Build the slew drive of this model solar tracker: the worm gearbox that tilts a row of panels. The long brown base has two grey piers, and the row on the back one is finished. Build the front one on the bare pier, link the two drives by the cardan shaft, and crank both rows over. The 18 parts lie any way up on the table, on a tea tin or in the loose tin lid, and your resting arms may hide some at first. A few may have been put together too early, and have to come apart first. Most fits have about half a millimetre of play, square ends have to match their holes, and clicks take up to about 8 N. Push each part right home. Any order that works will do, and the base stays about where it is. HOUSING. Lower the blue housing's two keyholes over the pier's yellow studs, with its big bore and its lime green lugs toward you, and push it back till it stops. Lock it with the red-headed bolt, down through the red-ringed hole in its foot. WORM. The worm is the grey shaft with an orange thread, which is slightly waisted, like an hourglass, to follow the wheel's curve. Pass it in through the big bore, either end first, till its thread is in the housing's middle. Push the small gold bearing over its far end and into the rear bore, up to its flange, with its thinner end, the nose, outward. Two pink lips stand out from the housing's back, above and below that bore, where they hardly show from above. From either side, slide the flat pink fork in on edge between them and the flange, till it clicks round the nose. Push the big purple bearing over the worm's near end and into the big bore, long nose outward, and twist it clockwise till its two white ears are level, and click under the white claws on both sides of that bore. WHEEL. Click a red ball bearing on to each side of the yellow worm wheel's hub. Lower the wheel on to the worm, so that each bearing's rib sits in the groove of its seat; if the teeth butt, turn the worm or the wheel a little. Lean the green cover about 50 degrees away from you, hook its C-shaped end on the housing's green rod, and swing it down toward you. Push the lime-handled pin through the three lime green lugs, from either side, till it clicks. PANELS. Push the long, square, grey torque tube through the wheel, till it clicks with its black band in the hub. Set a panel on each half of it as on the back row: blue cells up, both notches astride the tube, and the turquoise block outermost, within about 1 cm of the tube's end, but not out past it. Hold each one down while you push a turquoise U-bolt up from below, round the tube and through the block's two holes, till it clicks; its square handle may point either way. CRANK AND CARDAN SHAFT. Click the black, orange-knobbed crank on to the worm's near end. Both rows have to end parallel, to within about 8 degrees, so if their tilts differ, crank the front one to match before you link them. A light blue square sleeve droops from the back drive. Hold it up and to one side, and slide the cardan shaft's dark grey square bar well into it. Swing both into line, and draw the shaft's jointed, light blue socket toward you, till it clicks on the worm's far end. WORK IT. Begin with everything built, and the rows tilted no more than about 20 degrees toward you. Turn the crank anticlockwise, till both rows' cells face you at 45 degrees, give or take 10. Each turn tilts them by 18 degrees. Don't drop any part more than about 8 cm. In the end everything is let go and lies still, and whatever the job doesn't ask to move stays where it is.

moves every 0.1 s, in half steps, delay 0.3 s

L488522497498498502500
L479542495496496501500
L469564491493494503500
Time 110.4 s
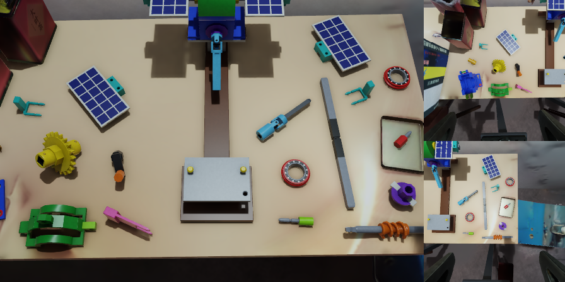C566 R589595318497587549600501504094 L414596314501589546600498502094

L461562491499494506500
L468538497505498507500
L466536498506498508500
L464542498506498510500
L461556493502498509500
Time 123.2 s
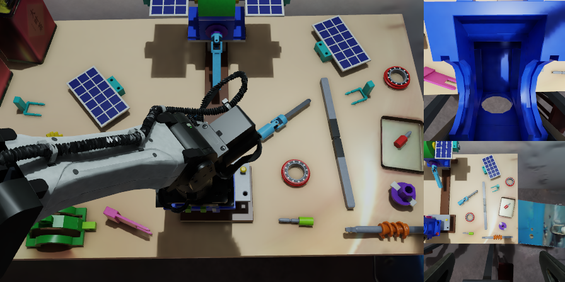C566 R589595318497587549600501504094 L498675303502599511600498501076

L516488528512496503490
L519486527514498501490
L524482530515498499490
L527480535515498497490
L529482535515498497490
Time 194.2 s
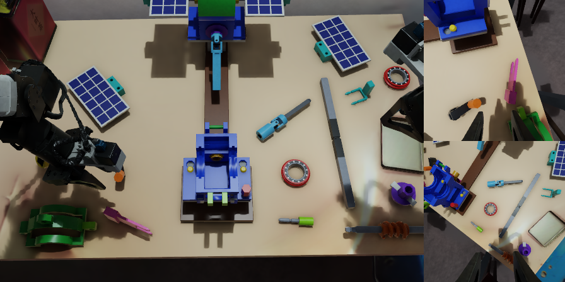C566 R569639323461588528580516558036 L453683311553582480475493403032

L469554474504512511500
L469550473502510511500
L471546473500508510500
L471544473498506510500
L473544473498506510500
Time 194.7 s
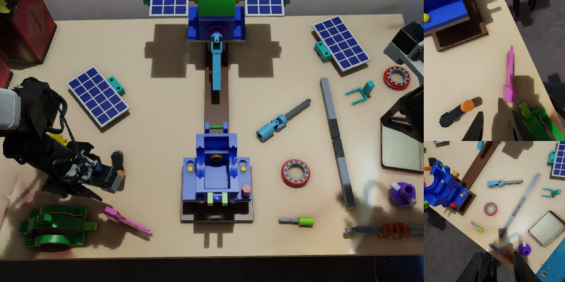C566 R569639323461588528580516558036 L451690308551584481465500406032

L474542471498506510500
L474538471496504509500
L475534474496502509500
L477530476493500511500
L479528477493500511500
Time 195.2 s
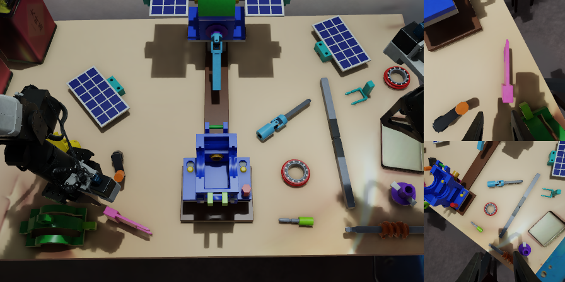C566 R569639323461588528580516558036 L450694307550585481461503408032

L479526477491500510500
L479526477491500510500
L479526475492500508500
L482522480492500508500
L487512487497500505500
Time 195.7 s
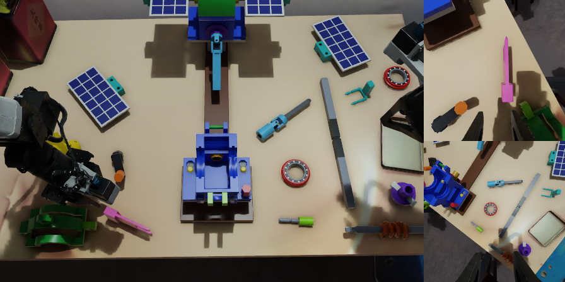C566 R569639323461588528580516558036 L449695306549585482460503408032

L495504497
hold
hold
hold
hold
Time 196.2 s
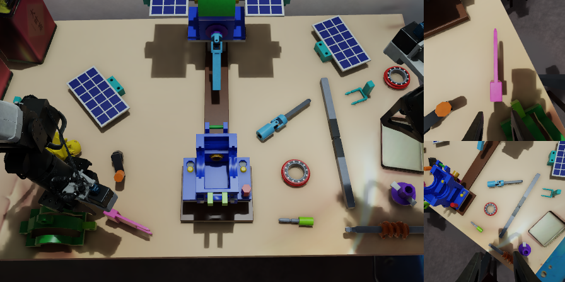C566 R569639323461588528580516558036 L447698303546586479460498408032

L504504499500500498513
L509512498500500498513
L511518496498500498507
L515524495
L518524494
L519524496
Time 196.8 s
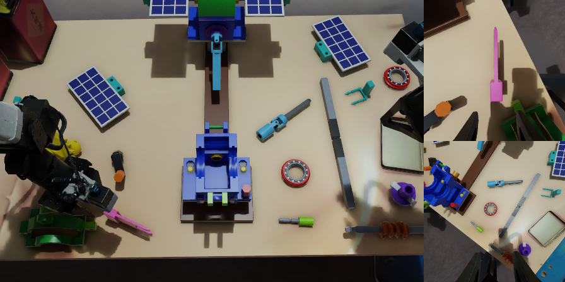C566 R569639323461588528580516558036 L447698304545587479460499408044

L522522495
L524522493
L524522493
L524522493
L524520493
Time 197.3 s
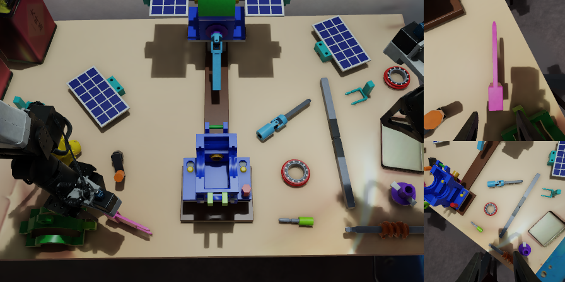C566 R569639323461588528580516558036 L448703303545587479459499409044

L524518495
L521512497499496496500
L521512497497496495500
L522514495497496495500
L524514493497498495500
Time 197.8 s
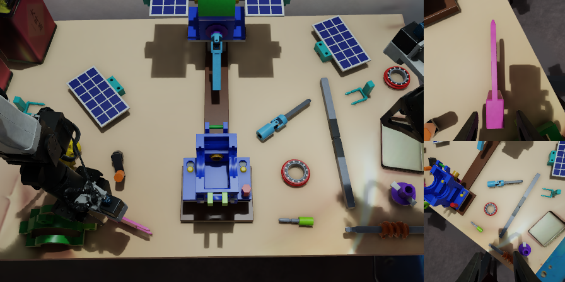C566 R569639323461588528580516558036 L450707302544587479459499409044

L522508495497498495500
L519504496497498493500
L517500496497496493500
L515500495497496495500
L516500493495498495500
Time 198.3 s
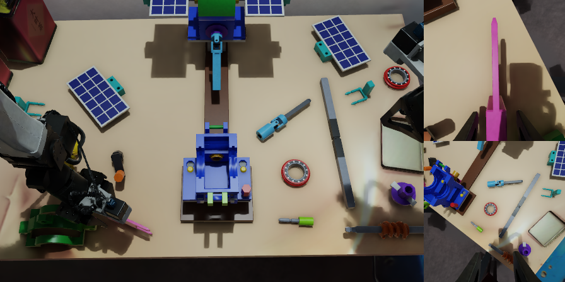C566 R569639323461588528580516558036 L451709302544587479459499409044

L515498495495498495500
L515498497497498495500
L510498500
L506498501
hold
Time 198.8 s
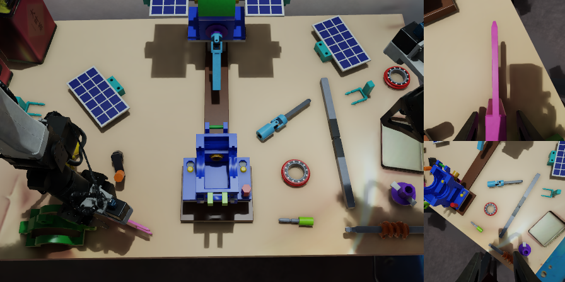C566 R569639323461588528580516558036 L452709301545587479460499408044

hold
L500500502500500500460
L500500502500500500460
L500500502500500500478
L500500502502500500486
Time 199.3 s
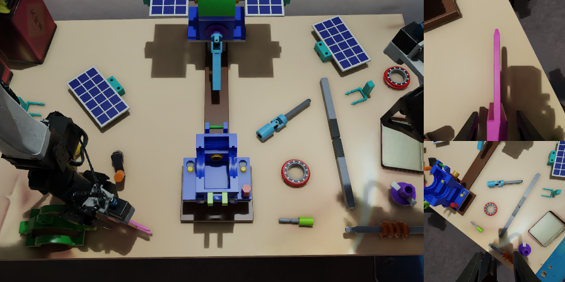C566 R569639323461588528580516558036 L453709301547586479461498408033

L500500502502500500486
L500500502502500500486
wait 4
L500490500
L498480500
L498464500
L500446502
L502426517500496502490
L507416524498492502490
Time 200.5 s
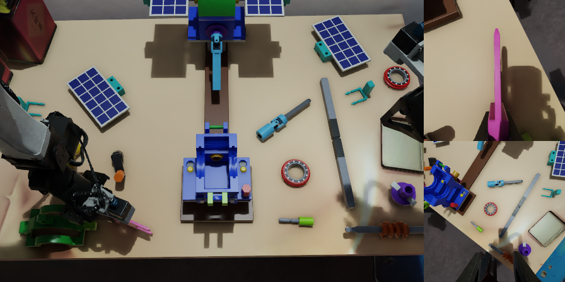C566 R569639323461588528580516558036 L453709301547586479461499408016

L515416544495482503490
L523418569497472505490
L530420583497468503490
L531424581497466503490
L526432565496468501490
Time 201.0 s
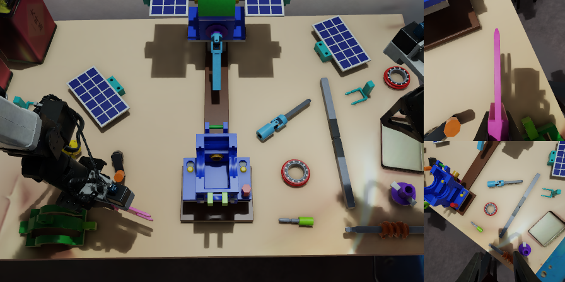C566 R569639323461588528580516558036 L454699307547587484465501406016

L523436554496470501490
L518440545496474499490
L518442547500476500490
L520444550502478498490
L521444552503480497490
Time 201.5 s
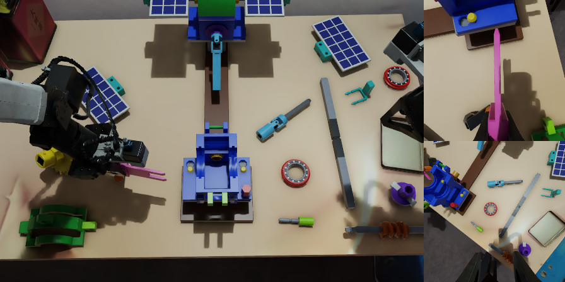C566 R569639323461588528580516558036 L460690320548587492483500402016

L523454554505480497490
L525462555505480497490
L519484543505484497490
L516504537505488497490
L513518532507494497490
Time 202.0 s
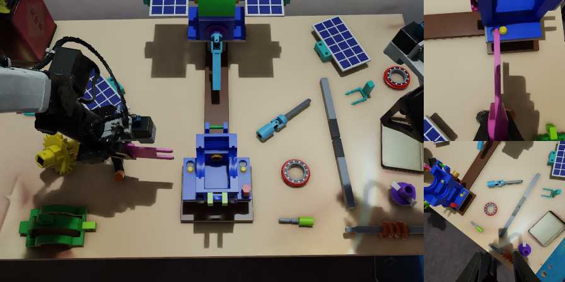C566 R569639323461588528580516558036 L464685327549587497495499400016

L515528526507496497490
L515516524507498497490
L517510524509498498490
L519508523509500498490
L516508520507500497490
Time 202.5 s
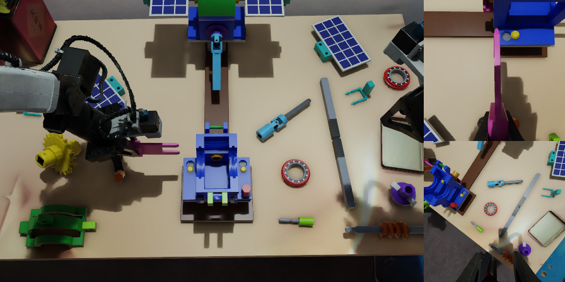C566 R569639323461588528580516558036 L466688329550587498501497400016

L517506516
L516502518506498499490
L516500518506500499490
L518500519506500499490
L518502519
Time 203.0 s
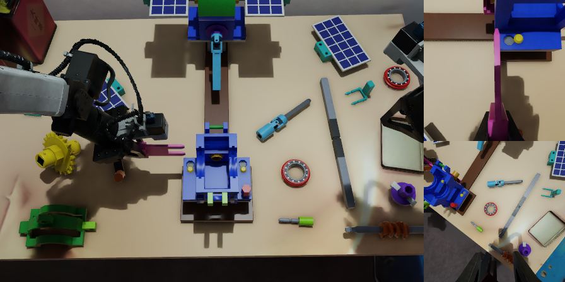C566 R569639323461588528580516558036 L468691329550587499501498400016

L514500520506498499490
L510498521506498499490
L505496524508498500490
L503496523506498499490
L503496521506500499490
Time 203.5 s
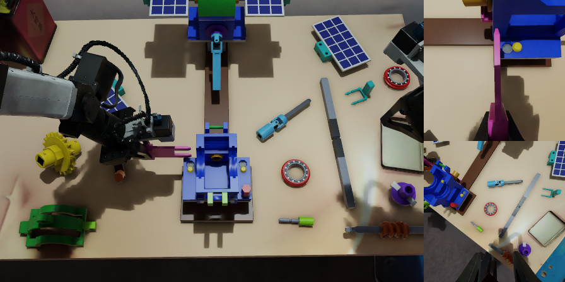C566 R569639323461588528580516558036 L471691329550586498501498400016

L503496521506500499490
L504496519506500499490
L502496517506500499490
L500498510
L499500506
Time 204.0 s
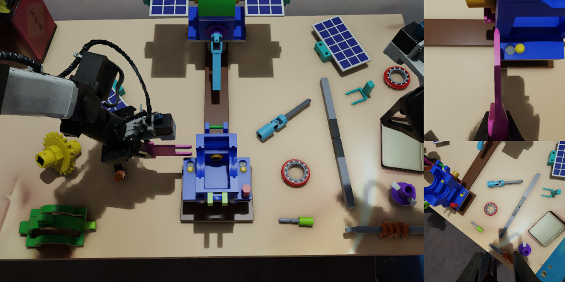C566 R569639323461588528580516558036 L472691330551586499501498400016

hold
hold
hold
hold
L502502500
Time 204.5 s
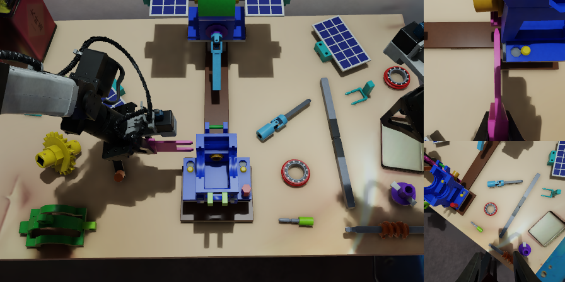C566 R569639323461588528580516558036 L472691331551586501501500400016

L508502500
L516502502
L524500501
L531500501
L531498499
L523498499
L516500500
L514500501
L514500503
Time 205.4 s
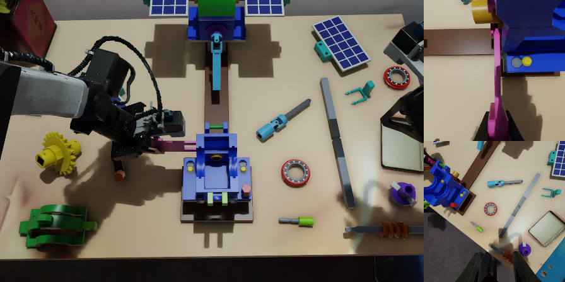C566 R569639323461588528580516558036 L477691331551586501500501400016

L514498501
L510498500
L508500500
L506500501
L506500501
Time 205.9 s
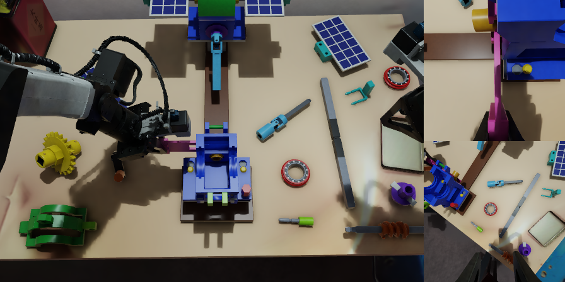C566 R569639323461588528580516558036 L479691332551586501501501400016

L506500499
L506500499
L506498499
L504500501
hold
L502500500
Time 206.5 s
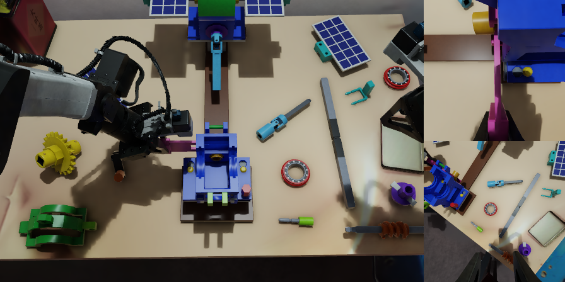C566 R569639323461588528580516558036 L480691332551586501501501400016

hold
L502500500
L502500498
L504500499
L504500499
L506500499
L508500502
L510500502
L508500502
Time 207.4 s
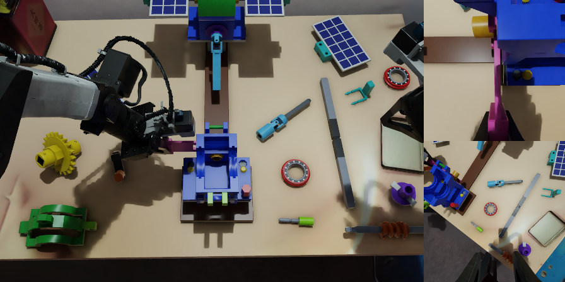C566 R569639323461588528580516558036 L481691331551586501501501400016

L504500501
hold
hold
L508500500
L514498501
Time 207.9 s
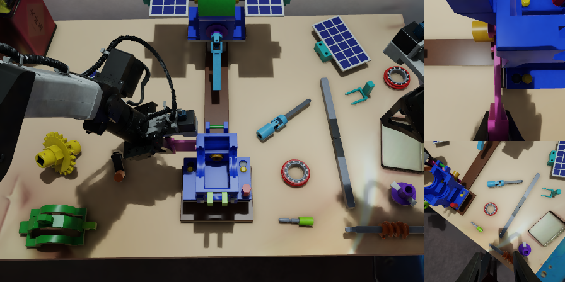C566 R569639323461588528580516558036 L482691332551586501501501400016

L518498500
L518498500
L520498501
L527498500
L531498501
L531498501
L531494499499502494490
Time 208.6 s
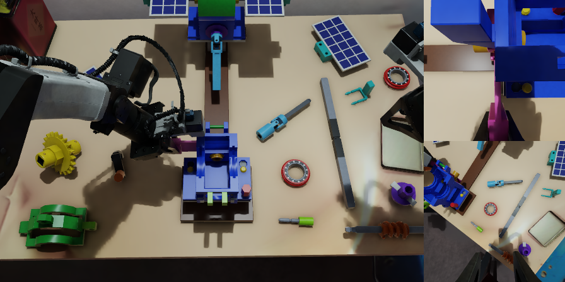C566 R569639323461588528580516558036 L485691331550586501501501400016

L531490499500504492490
L535484498501506486490
L544478496502508482490
L542478497502508484490
L540478497502510484490
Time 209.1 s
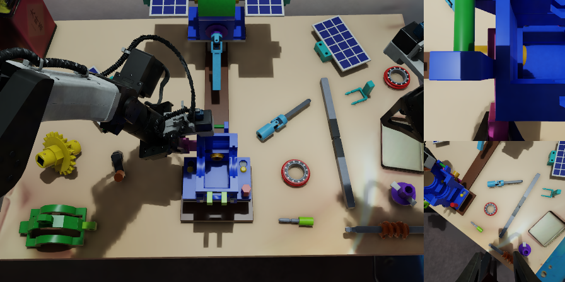C566 R569639323461588528580516558036 L489691332550587501502501400016

L539478499502510484490
L538478496502510484490
L527484498501508488490
L519488498500506490490
L513492499500504492490
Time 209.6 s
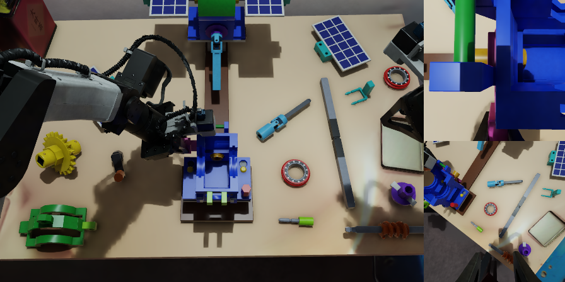C566 R569639323461588528580516558036 L490691332550587501502500400016

L510494500501502494490
L504496499
L500498500500500498490
L494502501
L492502500500500500490
L494502501
L494502499
L494502501
L492502500
L494502501
L494502499
L494502501
L494502499
L494502499
L497502497
L497502497
L497502497
L497502497
L497502495
L497502495
L497502495
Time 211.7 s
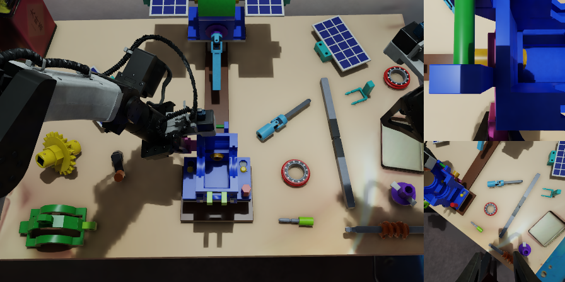C566 R569639323461588528580516558036 L490691332550587501501501400016

L499502496
L499502496
L498500498498500500520
L500500498498500500520
L500500498498500500517
hold
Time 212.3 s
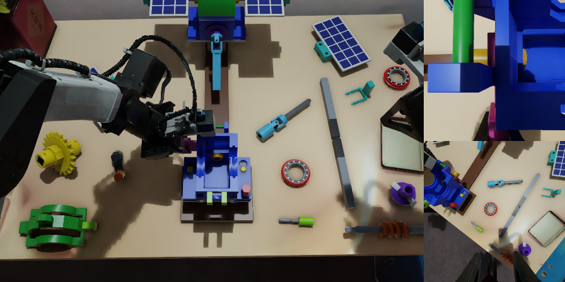C566 R569639323461588528580516558036 L490691332551586501501501400017

L496494499
L492488498
L488482497
L486476497
L486470497
L486464497
L486456499
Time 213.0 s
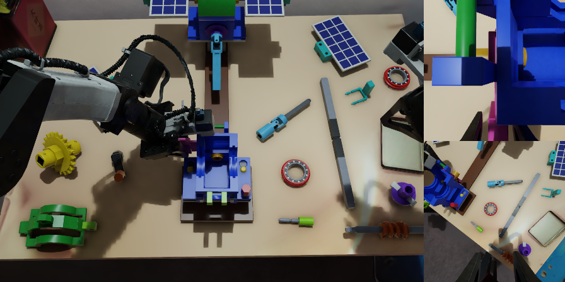C566 R569639323461588528580516558036 L489691332551586501501501400034

L488450499
L487448501
L488450499
L491450496
L495448493
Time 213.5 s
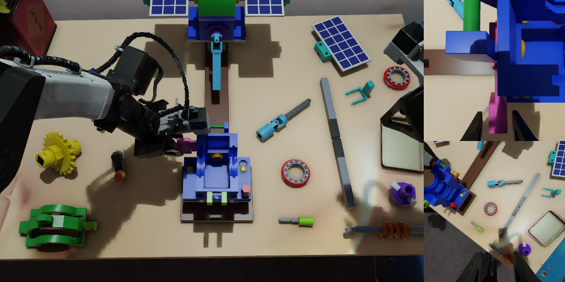C566 R569639323461588528580516558036 L487689332551586501501500400034

L504442493502500498500
L508438492
L515434487
L522432484502500498500
L529430482
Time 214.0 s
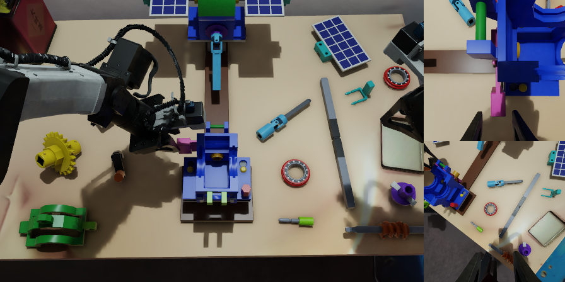C566 R569639323461588528580516558036 L486684332551586502501501400034

L534428477
L538424476502498498500
L542420477
L558414472505496495500
L571414467507494495500
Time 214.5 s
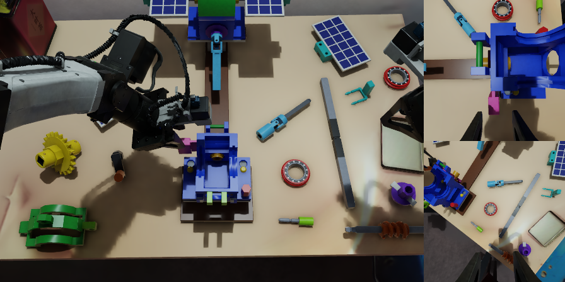C566 R569639323461588528580516558036 L489676330552585502500502400034

L580430465508494494500
L582448465508492494500
L580462473510490492500
L581474477512488491500
L584478480513488487500
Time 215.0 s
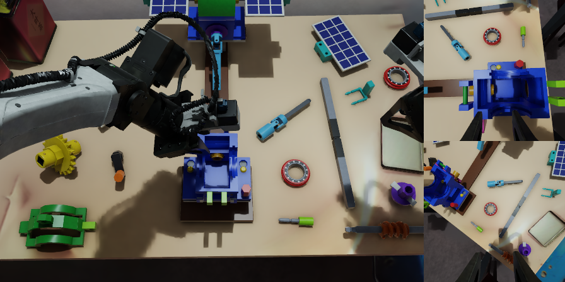C566 R569639323461588528580516558036 L502666322556583501498503400034

L588480483514488485500
L568480497513488487500
L568486497511488486500
L573496494509490486500
L586506483507490485500
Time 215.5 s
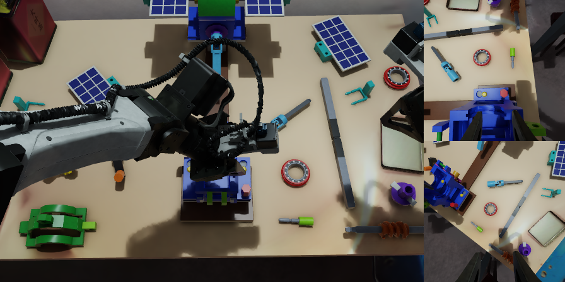C566 R569639323461588528580516558036 L517665313560580502498504400034

L569508487507492489500
L570508489507490487500
L576504493506490483500
L589508489506490481500
L576504491506492483500
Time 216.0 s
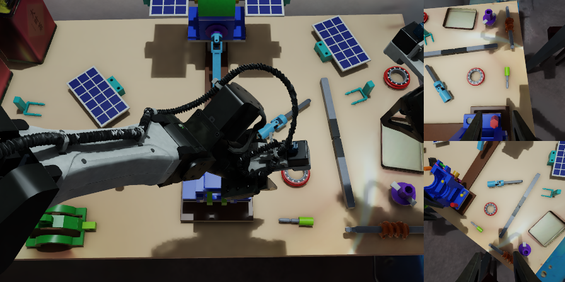C566 R569639323461588528580516558036 L530666307565576503499505400034

L577504497508492481500
L583504506509490477500
L593514505507490477500
L583504504509492479500
L579506506509492477500
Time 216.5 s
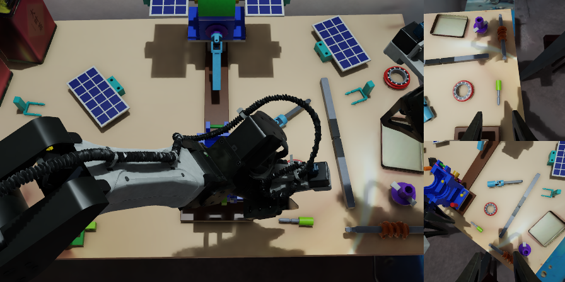C566 R569639323461588528580516558036 L539673301569572501499503400034

L578510509510492476500
L584526509510492476500
L570516508509492479500
L570516506509492479500
L574508509509492477500
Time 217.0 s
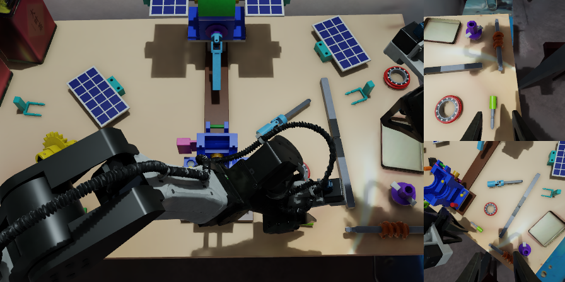C566 R569639323461588528580516558036 L549684297573568500499501400034

L575510511509492477500
L564512506508492481500
L560504507508492483500
L559494513508492483500
L558488515510492484500
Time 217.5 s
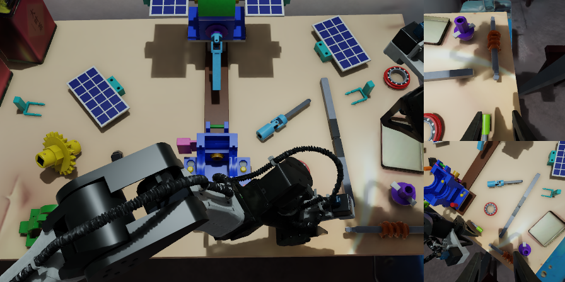C566 R569639323461588528580516558036 L556695294576565499499499400034

L552486516509492486500
L546488513509492488500
L544490512509492490500
L542490512509492490500
L542492512509492490500
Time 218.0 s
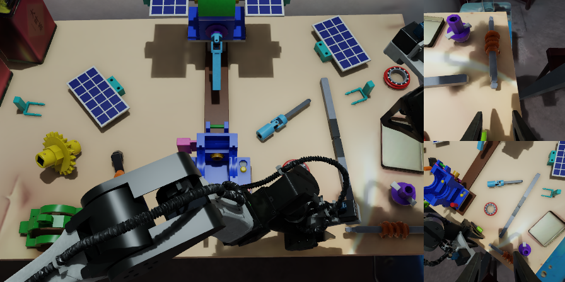C566 R569639323461588528580516558036 L560699293578563499499499400034

L539488511507492489500
L536484512507492489500
L534480514509492490500
L534476514509494488500
L532476513509494488500
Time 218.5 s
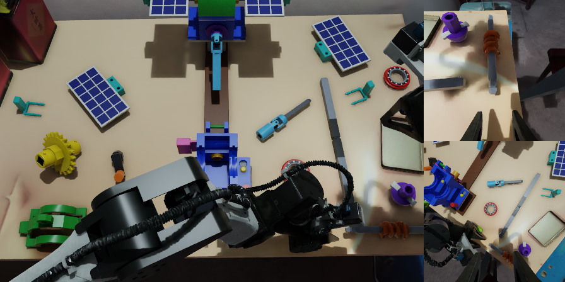C566 R569639323461588528580516558036 L563702293578562499499499400034

L532478513509494490500
L526480510508494492500
L517486506505496495500
L507494506
hold
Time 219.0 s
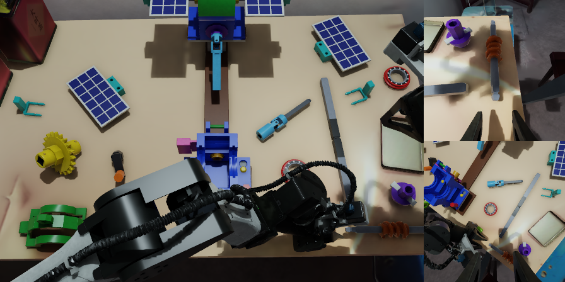C566 R569639323461588528580516558036 L565701294580560501501501400034

hold
hold
hold
hold
L504506501500500500508
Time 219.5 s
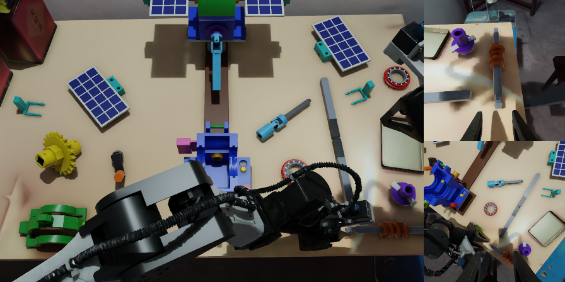C566 R569639323461588528580516558036 L567699294581559503502503400034

L510512500500500500508
L516516500
L517518498
L517516496
L518518492
L518520492
L514524491
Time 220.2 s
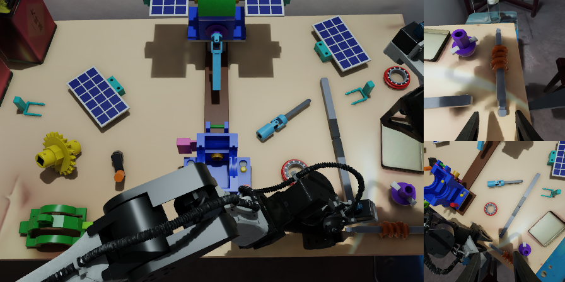C566 R569639323461588528580516558036 L570701296582557504503503400042

L510528490496500507500
L509530490496500507500
L507530489496500507500
L507528489496502507500
L505524489496502509500
